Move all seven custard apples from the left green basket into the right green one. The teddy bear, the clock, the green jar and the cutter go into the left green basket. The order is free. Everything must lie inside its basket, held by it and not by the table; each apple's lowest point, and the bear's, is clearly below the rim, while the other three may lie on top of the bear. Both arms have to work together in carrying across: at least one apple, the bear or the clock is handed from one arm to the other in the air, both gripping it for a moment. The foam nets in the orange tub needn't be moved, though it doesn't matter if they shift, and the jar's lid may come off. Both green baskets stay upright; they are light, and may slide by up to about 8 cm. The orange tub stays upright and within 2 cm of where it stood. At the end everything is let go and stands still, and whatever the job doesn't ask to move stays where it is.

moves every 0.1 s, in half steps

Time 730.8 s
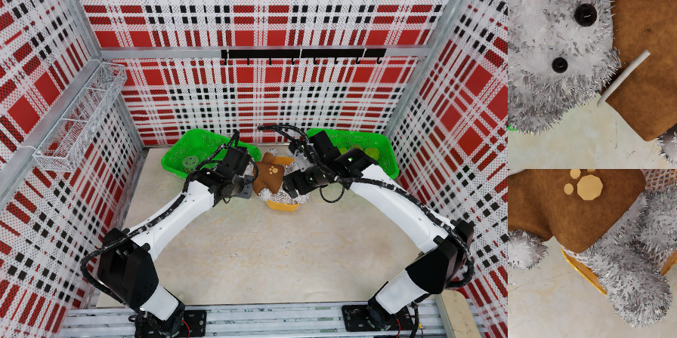C549 R538659376471582549588502548092 L495667381520576562597492478040

R671498489512544499500 L575450454487414465525
R667510504512548499500 L578478462481410467517
R664510520513550498500 L572498463484408470522
R663508526516548498500 L569498463488408469514
R660508528517546496500 L571496462498410470515
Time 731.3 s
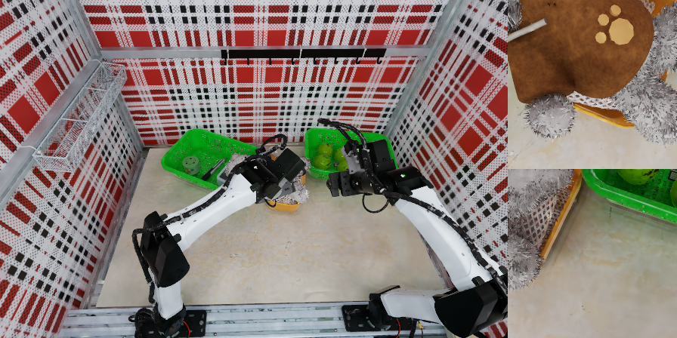C549 R574658376489577563599501516092 L520662373510578561593470522075

R655510527515544497500 L571498462504410470509
R619512519509534496500 L586508468507424473511
R587516512505526497500 L600516475510438476507
R543514506502512499500 L558534495508456487500
R517510503 L512546516507468495500
